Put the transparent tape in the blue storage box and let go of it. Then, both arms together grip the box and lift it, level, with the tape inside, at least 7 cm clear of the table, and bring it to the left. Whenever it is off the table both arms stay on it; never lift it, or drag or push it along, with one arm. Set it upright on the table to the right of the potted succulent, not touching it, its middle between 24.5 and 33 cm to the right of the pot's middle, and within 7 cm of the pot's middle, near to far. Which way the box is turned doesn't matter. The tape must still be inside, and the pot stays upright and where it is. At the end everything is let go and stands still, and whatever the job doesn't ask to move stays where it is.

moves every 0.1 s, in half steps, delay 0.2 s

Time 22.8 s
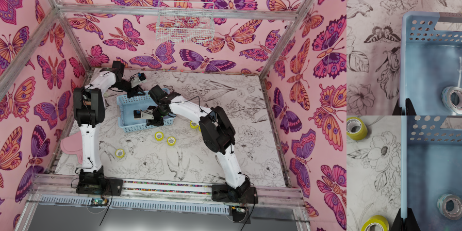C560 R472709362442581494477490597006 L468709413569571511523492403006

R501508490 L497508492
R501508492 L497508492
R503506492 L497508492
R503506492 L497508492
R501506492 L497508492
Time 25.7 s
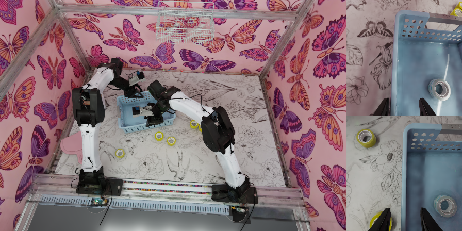C560 R472700361441580490475493597042 L465703410566575504523485404041

R524474500 L507444512516502493500
R520482505 L513448517517502491500
R515480507 L514448523521502491500
R513478509 L514448527521500491500
R511478509506500502500 L514450525522500493500
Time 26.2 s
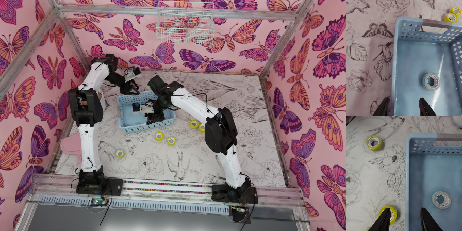C560 R474694360442581489475495597042 L461697408566575503524483404041

R507478508506500502500 L514454523520500493500
R502480506 L511460515516500493500
R500488502 L507464508510500493500
L504472504506500496500
R500506498 L504486500
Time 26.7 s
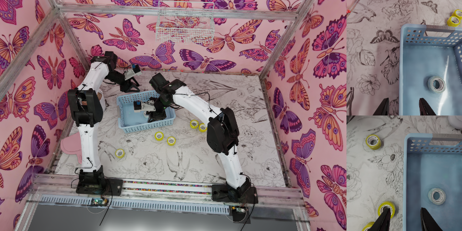C560 R475690361442581492475492596042 L462693412568573509523490403041

R500506498
R500506498 L500508496
R500506498 L498508496
R500506498 L498508496
R500506500 L498508496
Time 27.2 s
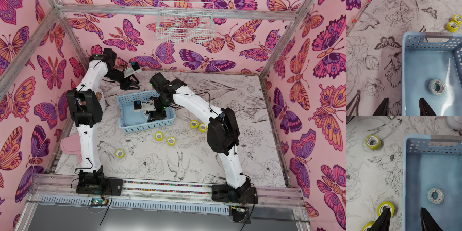C560 R475690362442581492475491596042 L463690412569572511523492403041

R500506500 L500508496
R500506500 L500508496
R500506498 L500508496
R500506500 L498508496
R500506500 L498508496
R500506500 L500508498
R500506500 L500506498
R500504500 L500506498
R500504498 L498504500
R500504498 L498504500
R500504500
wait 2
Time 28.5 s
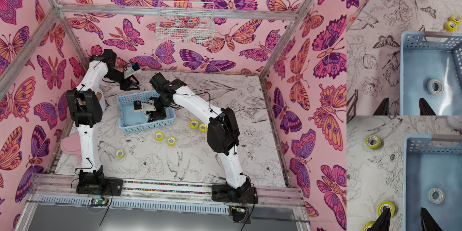C560 R475690361442581492475492596042 L463690412569572510523491403041

hold
hold
hold
hold
hold
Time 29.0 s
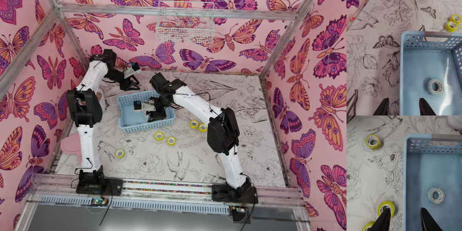C560 R475690361442581492475492596042 L463690412569572510523491403041

hold
hold
hold
hold
hold
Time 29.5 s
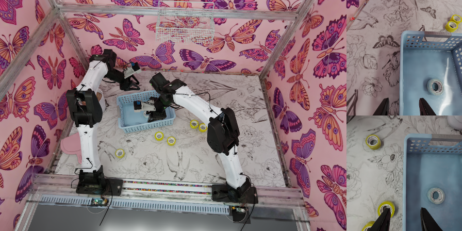C560 R475690361442581492475492596042 L463690412569572510523491403041

done
